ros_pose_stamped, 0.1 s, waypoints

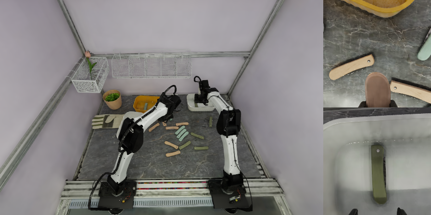R 592 -246 93, 51 -3 -86, -8 -100 -1, 40. L 397 52 132, 37 15 -92, 30 -95 -4, 23. Camera -124 70 875, 64 -1 -77, -2 -100 1
right_pose: {position: {x: 0.5922, y: -0.2458, z: 0.0935}, orientation: {x: 0.964, y: -0.038, z: 0.265, w: 0.007}}
right_gripper: {position: 0.0396}
left_pose: {position: {x: 0.3973, y: 0.0517, z: 0.1324}, orientation: {x: -0.968, y: -0.146, z: -0.199, w: 0.048}}
left_gripper: {position: 0.0228}

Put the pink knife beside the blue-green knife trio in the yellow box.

right_pose: {position: {x: 0.4951, y: -0.1398, z: 0.1193}, orientation: {x: 0.970, y: -0.082, z: 0.230, w: 0.009}}
right_gripper: {position: 0.0462}
left_pose: {position: {x: 0.5147, y: 0.1188, z: 0.1330}, orientation: {x: -0.978, y: -0.014, z: -0.208, w: 0.001}}
left_gripper: {position: 0.0000}
